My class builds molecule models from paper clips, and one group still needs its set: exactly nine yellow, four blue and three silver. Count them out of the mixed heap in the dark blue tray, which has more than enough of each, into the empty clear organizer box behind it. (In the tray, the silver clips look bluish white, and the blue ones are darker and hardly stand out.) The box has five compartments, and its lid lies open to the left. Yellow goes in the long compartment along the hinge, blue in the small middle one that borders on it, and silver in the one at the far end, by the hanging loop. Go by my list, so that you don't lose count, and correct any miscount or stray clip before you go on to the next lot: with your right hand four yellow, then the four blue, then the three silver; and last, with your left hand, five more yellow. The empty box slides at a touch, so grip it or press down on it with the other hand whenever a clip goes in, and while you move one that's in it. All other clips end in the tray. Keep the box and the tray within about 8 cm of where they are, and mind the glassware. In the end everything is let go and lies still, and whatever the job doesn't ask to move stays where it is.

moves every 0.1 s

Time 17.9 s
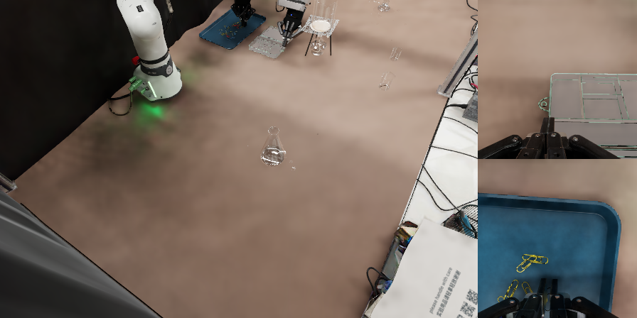C556 R487723606501600500585500448008e454576528 L533720555464576446416499555002e541580656

R511468480500471501500
R522461464500456500500
R532460448500445500500
R535463436499440499500
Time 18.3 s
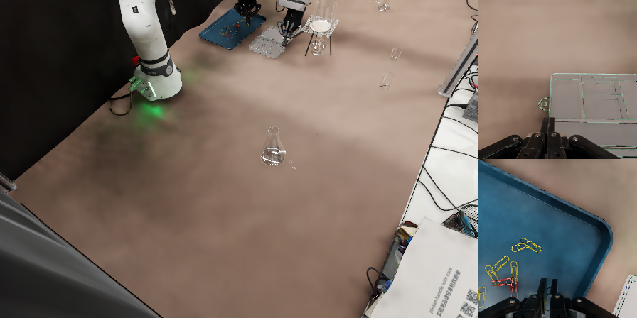C556 R495718601499600502599501489008e456575520 L533720555464576446416499555002e541580656

R533471431499439499500
R520478446498455499500
R519482447498454498500
R520487447498450497500
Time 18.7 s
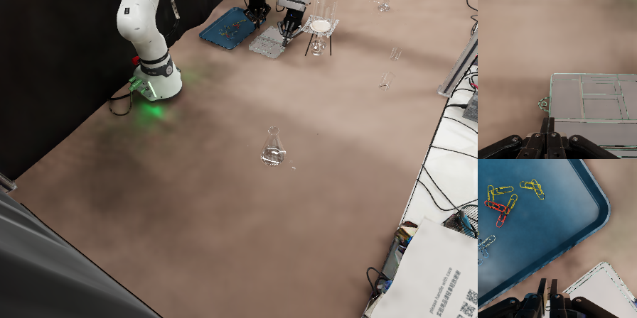C556 R505715586498600503592501540008e458573508 L533720555464576446416499555002e541580656

R525490442498444497500
R524496445497451497500
R520503452498460498500
R510504470498474499500
